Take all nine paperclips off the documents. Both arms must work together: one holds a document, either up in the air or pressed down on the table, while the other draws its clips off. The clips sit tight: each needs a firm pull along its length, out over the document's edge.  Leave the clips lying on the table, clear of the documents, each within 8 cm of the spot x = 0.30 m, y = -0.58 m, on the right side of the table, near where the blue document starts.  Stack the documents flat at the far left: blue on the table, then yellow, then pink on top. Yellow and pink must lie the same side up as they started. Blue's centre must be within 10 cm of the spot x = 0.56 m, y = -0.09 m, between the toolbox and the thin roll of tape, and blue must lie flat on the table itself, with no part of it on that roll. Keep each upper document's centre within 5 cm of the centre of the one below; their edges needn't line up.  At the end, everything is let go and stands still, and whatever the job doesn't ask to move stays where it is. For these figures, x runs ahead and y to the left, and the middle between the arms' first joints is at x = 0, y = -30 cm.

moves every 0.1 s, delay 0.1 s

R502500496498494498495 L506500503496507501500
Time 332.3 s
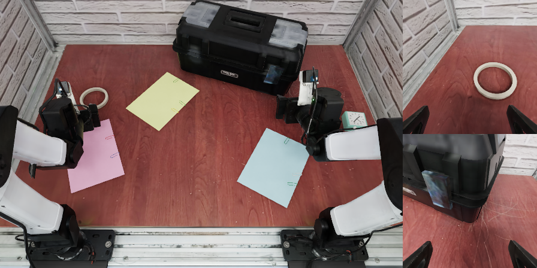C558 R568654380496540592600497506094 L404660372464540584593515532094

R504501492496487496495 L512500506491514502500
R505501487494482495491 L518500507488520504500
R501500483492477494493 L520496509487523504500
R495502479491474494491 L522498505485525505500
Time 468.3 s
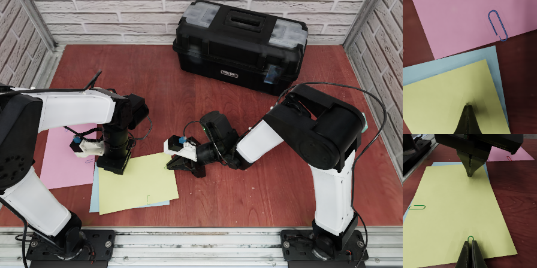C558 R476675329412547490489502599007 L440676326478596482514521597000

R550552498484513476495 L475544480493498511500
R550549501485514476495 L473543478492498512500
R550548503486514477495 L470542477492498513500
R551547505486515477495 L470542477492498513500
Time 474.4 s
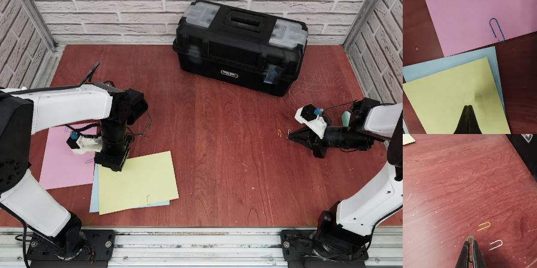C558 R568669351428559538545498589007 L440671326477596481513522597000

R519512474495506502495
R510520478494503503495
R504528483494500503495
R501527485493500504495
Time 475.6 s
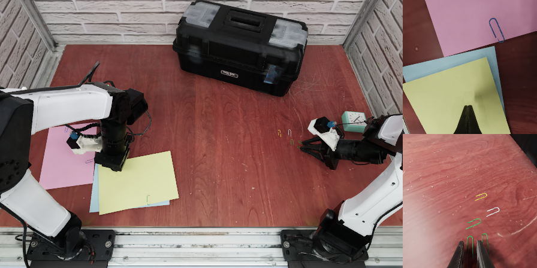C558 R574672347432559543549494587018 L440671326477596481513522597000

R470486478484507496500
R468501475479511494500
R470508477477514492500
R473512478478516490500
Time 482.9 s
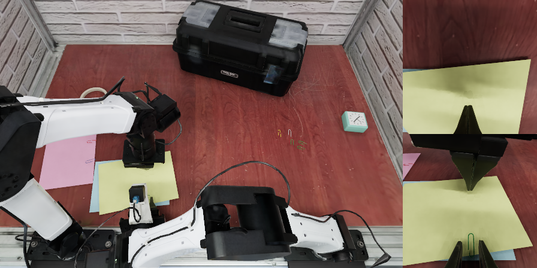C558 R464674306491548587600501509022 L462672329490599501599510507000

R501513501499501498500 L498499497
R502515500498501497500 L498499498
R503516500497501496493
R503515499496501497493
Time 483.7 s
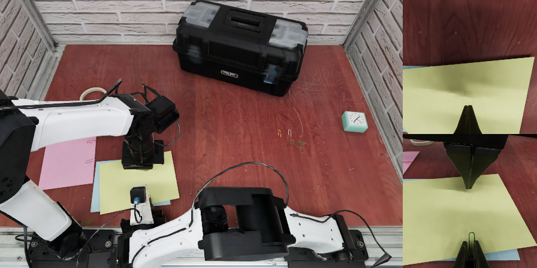C558 R464675306492548587600501509010 L462672328491600503599509508000

R502515499496501497500
R502515499496501497500
R502514498496501497500
R503514498495501498500
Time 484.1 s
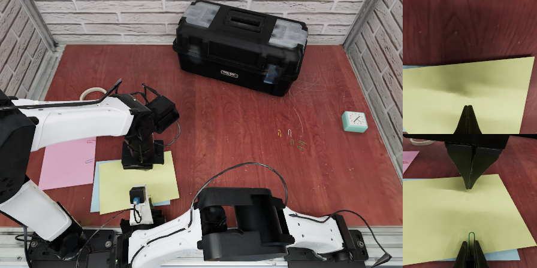C558 R464675306492547588600500509010 L462672328491600503599509508000

R503513498495500498500
R503513498495500499500
R503513498495500499500
R503513498496500499500
R503513498496500499500
R503513498496500499500
R503513498495500499500
R503513498495500499500
R503513498496500499500
R503513498496500499500
R503513498496500499500
R503513498495500499500
R503513498495500499500
R503513498496500499500
R503513498496500499500
R503513498495500499500
R503513498496500499491
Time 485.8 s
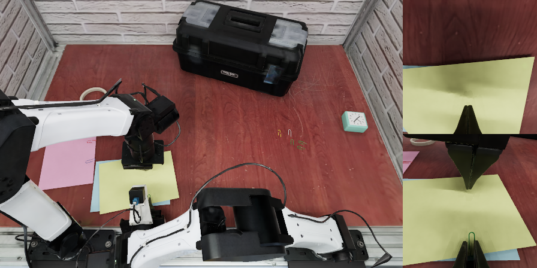C558 R464675306492547588600499509010 L462672328491600503599509508000

R503513498496500499491
R503513498495500499495
R503513498495500499495
R503513498495500499495
R503513498495500499495 L500504501
R503513498495500499495 L500508502
R501506499497500500495 L500513503
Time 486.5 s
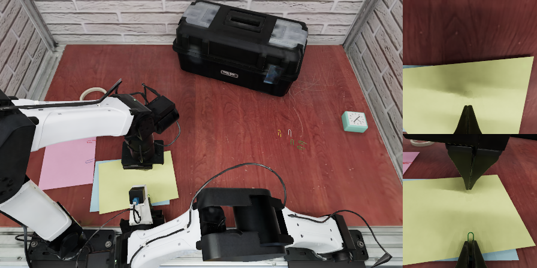C558 R464675306492547588600500509007 L462672328491600503599509508000

R499500500499500501495 L501518503
R499499500 L499519499498500501500
R500498500 L496520495496500502500
R500499500 L494522494495500503500
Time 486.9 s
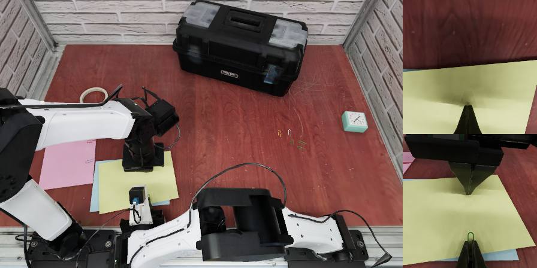C558 R464675306492547588600500509007 L461676327490600502599509508000

L494526495495500503500
R500499500 L491533492494500504500
R499500500 L488543490493499506500
R499506489495498500495 L485547490494499507500
R498512479491496499495 L486550493495499506500
R497516469489494499495 L487549499498499506500
R496519461486492498495 L489548505501499505500
R495520454484491498495 L492547513504498504500
R495522446482490498495 L494546520508498503500
R493520442482488498495 L495546524509498503500
R492519437481487499495 L496545528511497503500
R487504438486487503495 L496545527511497503500
R482490439490487506495 L496545527511498503500
R477476440493486510495 L496545527511498503500
R477474440494486510495 L496545527511498503500
R477473441494486510495 L496545527511498503500
R476472441494486511495 L496545527511498503500
R476472438494486511495 L496545527511498503500
R477472438494487511495 L496545527511498503500
R477472439494487511495 L496545527511498503500
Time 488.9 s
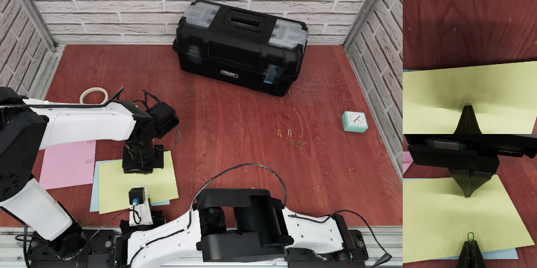C558 R464675306492547588600499509007 L461676327490599502599510508000

R476472439494486511495 L496545527511498503500
R477472437494486511495 L496545528511498503500
R477472437494486511495 L496545528511498503500
R477472437494487511495 L496545528511498503500
R477472438494487511495 L496545528511498503500
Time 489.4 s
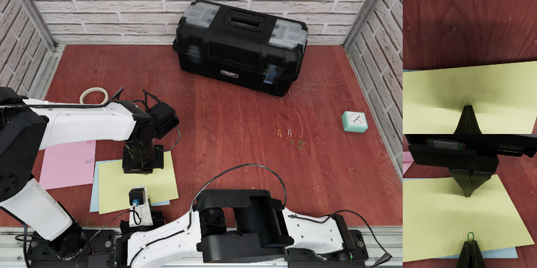C558 R464675306492547588600500509007 L461676327490599502599510508000

R477472438494486510495 L496545528511498503500
R484480451496491508495 L493547517506498504500
R501489495501503503495 L490548505501498505500
R506488529504510502495 L489548505500498505500
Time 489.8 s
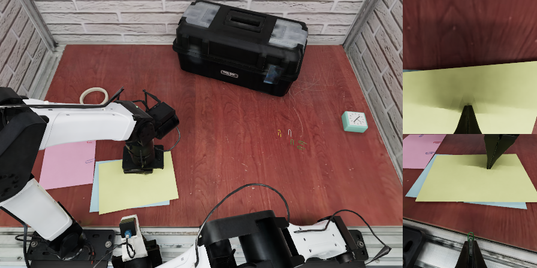C558 R460675287480554581598506521007 L461676327490599502599510508000

R514492539507513498495 L492536500498499504500
R519497532509512495495 L494524495496500503500
R515496523509509495495 L494523495496500503500
R511479518509505496495 L500508501499500501500
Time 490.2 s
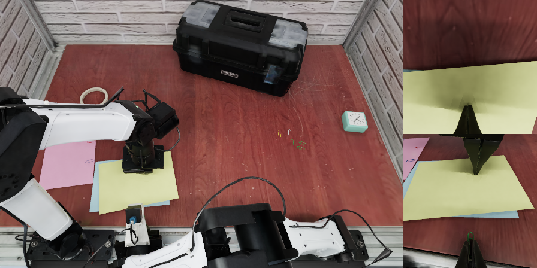C558 R463676293489554583599504511007 L461676327490599502599510508000

R508463517508503496495 L503495504500500499500
R506464515507502497495 L503492505
R502466514507502500495 L504490505
R501470514507501501495 L504488505
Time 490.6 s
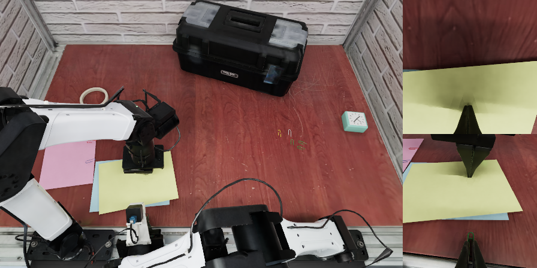C558 R465674294492554584600499510007 L461676327490599502599510508000

R500472514506501502495 L503486504
R499473514506501503495 L502486504
R499473514506501503495 L502487504
R499475513506501502495 L502490503
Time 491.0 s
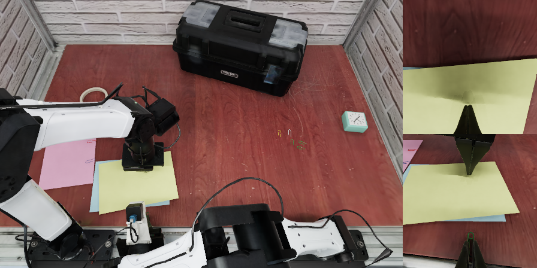C558 R465672295493554584600499509007 L462673328490600503599509508000

R499482510507500501495 L502493503
R499490506506499500495 L502495503
R499496502504499500495 L503495504
L503495504
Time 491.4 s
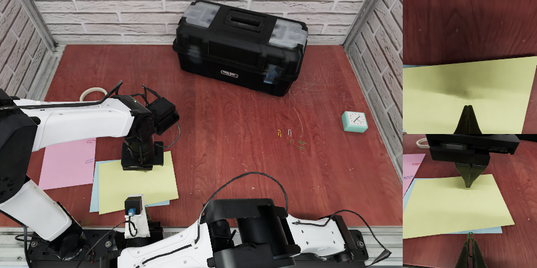C558 R465667297492549587600500509007 L462672327490599502599510508000

L503495504
L503496504
R500502499 L501498502
R500502499
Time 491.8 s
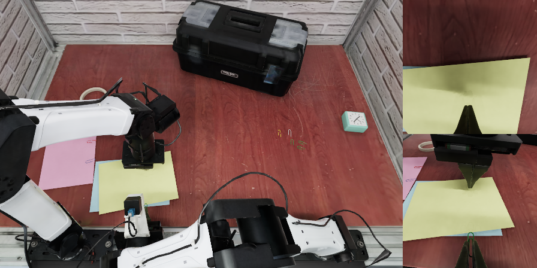C558 R464667297492548587600500509007 L462671329491600503599509508000

R500502499
R500502499
R500502500
R500502500
R500502500
R512503501 L496486502
R523503503499501500495 L492472504
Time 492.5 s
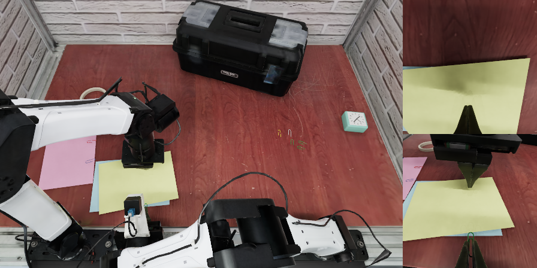C558 R465667298492548587600500509007 L462671329491600502599509508000

R524502504 L492470504
R523497504498502503495 L485474510500498500500
R524497505497503505495 L476482515498496501500
R523500504497502505495 L476488515498496501500
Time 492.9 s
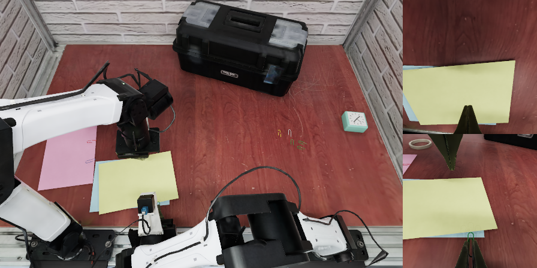C558 R475667299495548588600496508007 L458661333493600504599507512000

R525501504496503505495 L474493517498496500500
R526503505496503505495 L473499518498496500500
R525504506496503504495 L473501519498496499500
R528504508496503504495 L471502521499496499500
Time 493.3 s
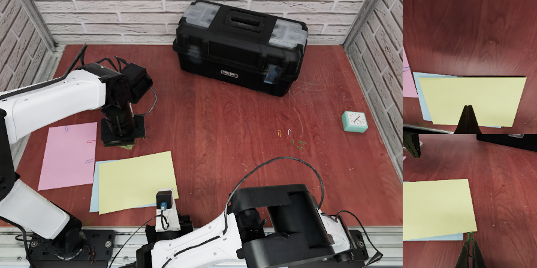C558 R484666301495548588600497507007 L448659340493600503598506521000

R529504509495504504495 L471504520498496499500
R528504509496503504495 L473506518498497499500
R528504510495503504495 L471506517498496499500
R530505511496503503495 L469505517498496499500
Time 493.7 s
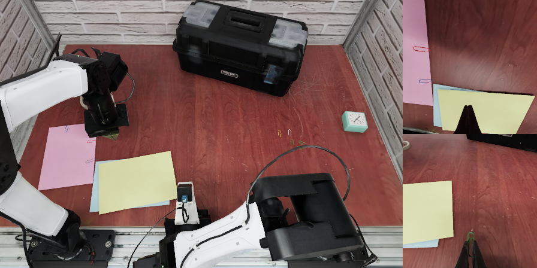C558 R494666305496549587600499505007 L438659346495600502596505528000

R528506510496503502495 L471505516499497499500
R529506512496502502495 L469505515499497498500
R531506513495502502495 L467506513499497498500
R529506513495502502495 L469506512499497498500
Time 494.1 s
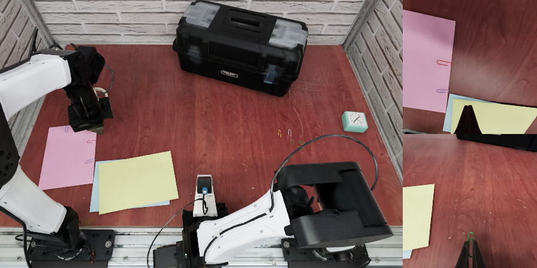C558 R505666309499550586600499502007 L427659350496600501594503535000

R527505514495502502495 L467505511499497498500
R528507515496501502495 L466505510499497498500
R527508514496501501495 L468505508499497498500
R527507516496501501495 L466506505499497498500
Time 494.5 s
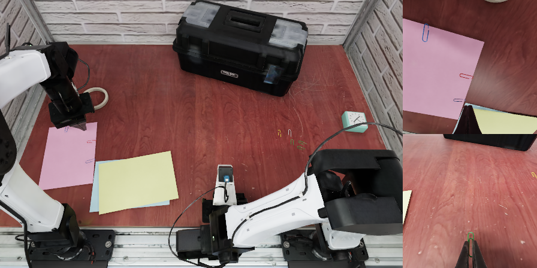C558 R516666315501552586600499499007 L414658353497600502591502542000

R526506518496501502495 L465506503498497498500
R525506517496500502495 L468506503498497498500
R525506518496500501495 L481506503
R523506520496499501495 L495507501
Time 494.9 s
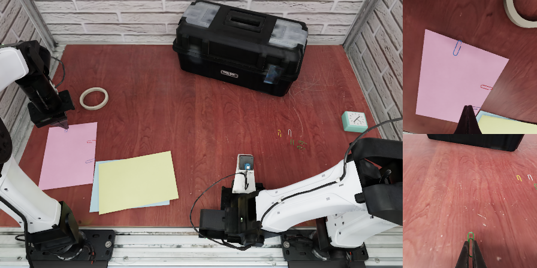C558 R527666321504553585600500496007 L403658354498600501588501548000

R519507517496499501495 L502506500
R519506518497498501495 L503506501
R519506520497497502495 L503506501
R514505516497497502495 L503506501
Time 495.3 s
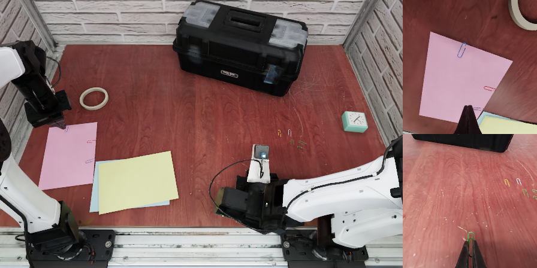C558 R539667329509555583600499490007 L402659354499600501589501546000

R511504517497496502495 L502505501
R509503519497495502495 L501503501
R516504523497496502495 L500502501
R516503523498495502495 L500501502
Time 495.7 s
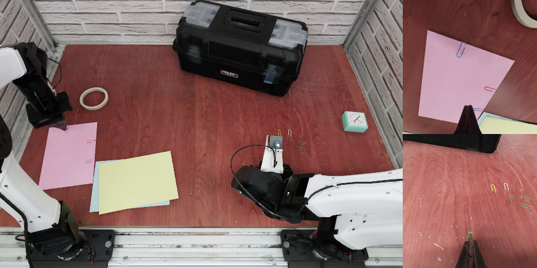C558 R548668335512557581599498487007 L403660353499600499589501546000

R512502523499493503495
R510501524499493503495
R509500525500492504495
R508499527500492504495
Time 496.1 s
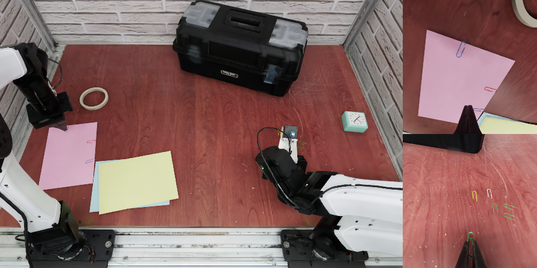C558 R557670341515560579599496485007 L403660353499600499589501546000

R507502527501492504495
R505504528502491504495
R500509523503491505495
R496509519504491505495
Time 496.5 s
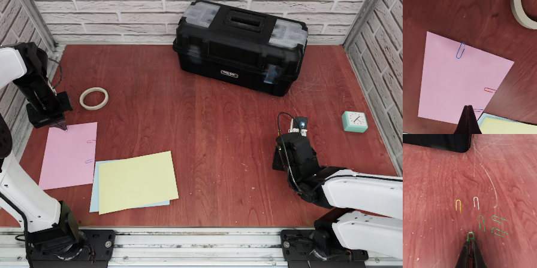C558 R565675347516564575599495484007 L403660354499600500589501546000

R491508516506491506495
R490506515508492506495
R491506508506493505495
R491505503503494504495
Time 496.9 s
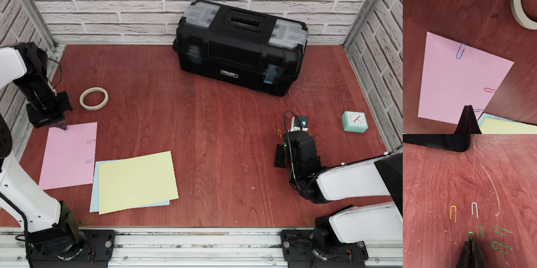C558 R565676351513559579599497486007 L403660354499600500589501546000

R491504499501494504514
R492504498499494504500
R492501498499495503509
R493497499500496503500
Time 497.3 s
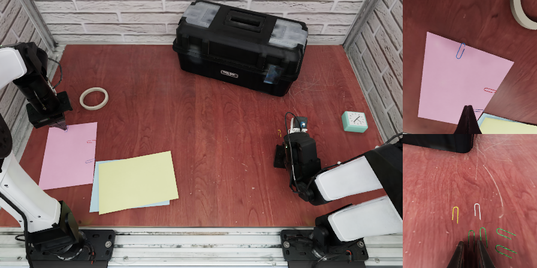C558 R565677351511560579599498488019 L403660354499600500589501546000

R491491499500496502500
R489485500501497502500
R481480504501495502500
R474477509501494502500
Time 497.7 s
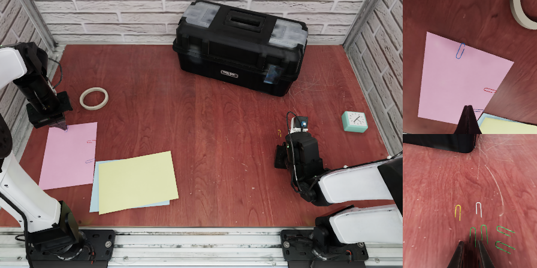C558 R563674350508560579600499491018 L403660354499600500589501546000

R467482517501490502500
R463488522501487502500
R463494522501485503500
R457494523502482504500
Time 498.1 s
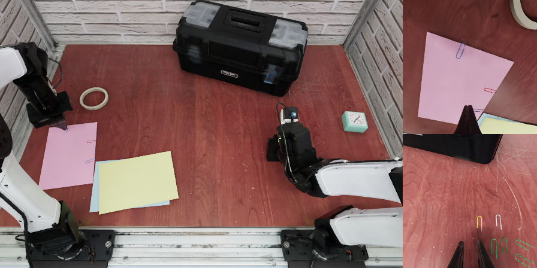C558 R554672354499563577600498502018 L403660354499600500589501546000

R450489525505480505500
R446486527507479506500
R443485527507479506500
R443485526507479506500
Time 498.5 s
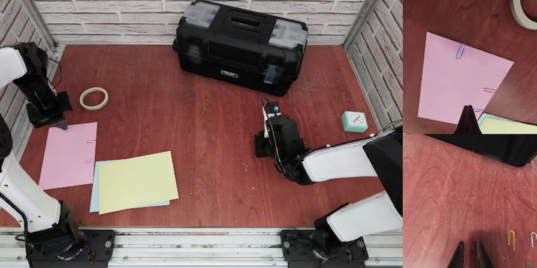C558 R543673359487564576599500517018 L403660354499600500589501546000

R443485525507479507500
R442486522507479507500
R442487519507479506500
R441487517506478506500
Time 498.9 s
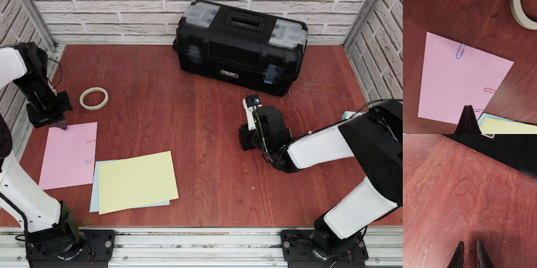C558 R529673365473563573594501534018 L403660354499600500589501546000

R440487516506478506500
R440488514506478507500
R441489511506478506500
R441490508505478506500
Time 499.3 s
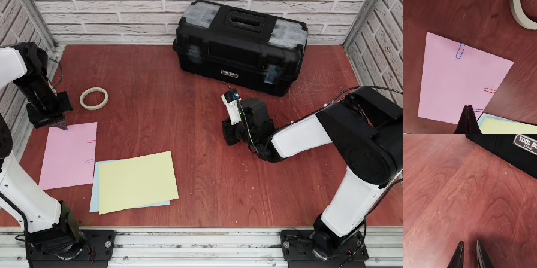C558 R514673369458562567586503551018 L403660354499600500589501546000

R440489507505478506500
R440489505505478506500
R441492501504478506500
R442495497502478505500
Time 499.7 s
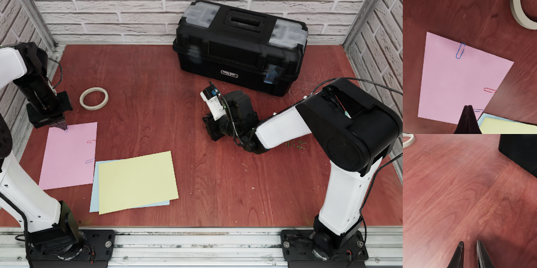C558 R499671371445558560575504566018 L403660354499600500589501546000

R444497495502478504500
R444497493502478504500
R444497491502477504500
R446498489501478504500
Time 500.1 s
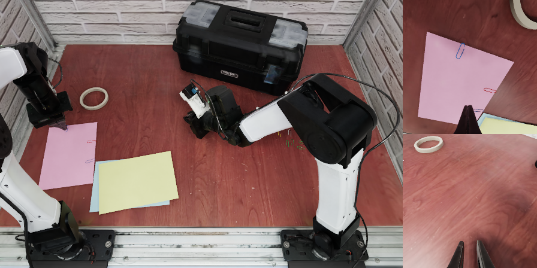C558 R484671371434556549562504578018 L403660354499600500589501546000

R446498487501477504500
R446498484501477504500
R448499483501478504500
R449500480501477503500
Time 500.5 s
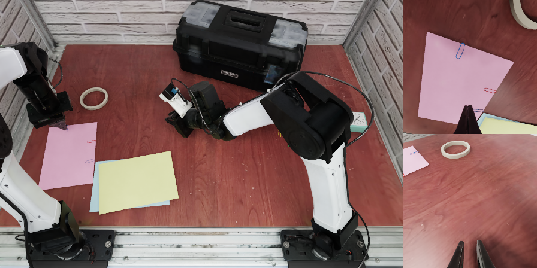C558 R470671369425555537547505588018 L403660354499600500589501546000

R449500477501477503500
R452500477501478503500
R452501475500477504504
R452502472500476503500
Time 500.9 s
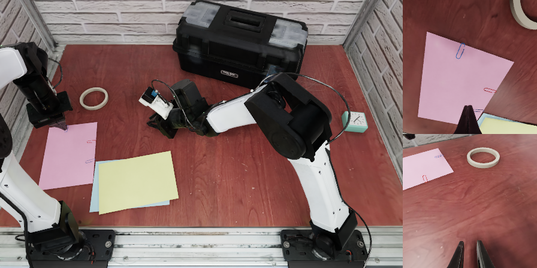C558 R456671365419554523529504595019 L403660354499600500589501546000

R456502473500478503500
R457502469500477503500
R457502466499476503500
R462503469499478503500
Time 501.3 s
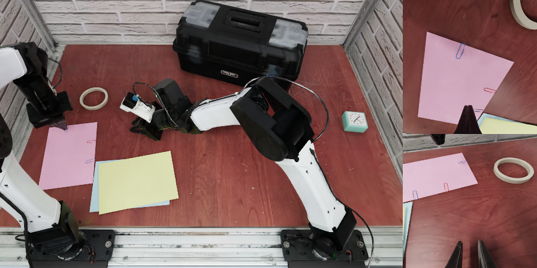C558 R444671359415553508511504599021 L403660354499600500589501546000

R465503466499479503500
R469504465499480503500
R471504467499480503500
R477503473499484503500
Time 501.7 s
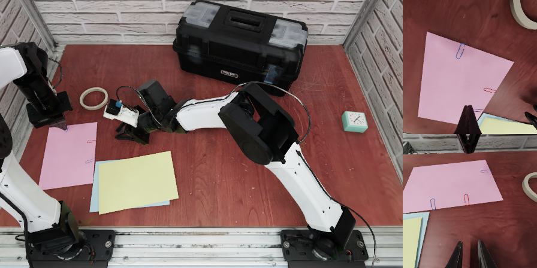C558 R435671352415552494495503600021 L403660354499600500589501546000

R481503475499486502500
R485503477499487502500
R484503478499488503500
R485503479498488503500
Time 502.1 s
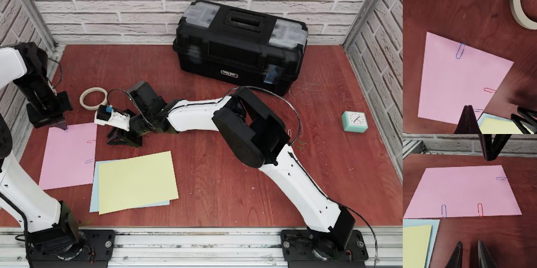C558 R431671348415552487486503599021 L403660354499600500589501546000

R487504480498489503500
R487503481498490503500
R488502481499490503500
R487502481499491503500
